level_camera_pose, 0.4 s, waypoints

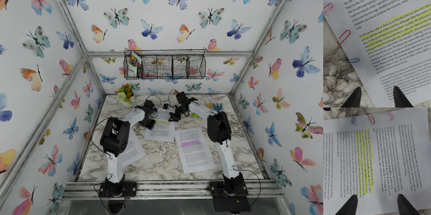R 66 835 584, -56 82 10, 19 0 98, 60. L -86 841 509, 11 97 20, 87 0 -50, 47. Camera 890, 0 78 63, 100 0 0
R517709396444582510519500598060 L478710377511597520587500450047

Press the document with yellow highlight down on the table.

R517709396444582510519500598059 L476708387513595527590500457048
